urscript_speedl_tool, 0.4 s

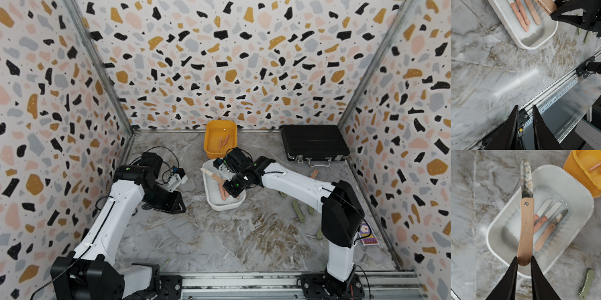R 25 749 445, -32 90 28, 65 0 76, 21. L -145 690 324, 47 88 5, 84 -43 -35, 22. Camera 871, 1 76 65, 100 -1 0

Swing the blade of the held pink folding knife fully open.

speedl(in_tool([0.048, 0.014, 0.034, -0.42, -0.08, 1.03]), a=5) # right
rq_move(255) # right
speedl(in_tool([0.001, -0.001, -0.001, 0.00, 0.01, 0.01]), a=5) # left
rq_move(195) # left
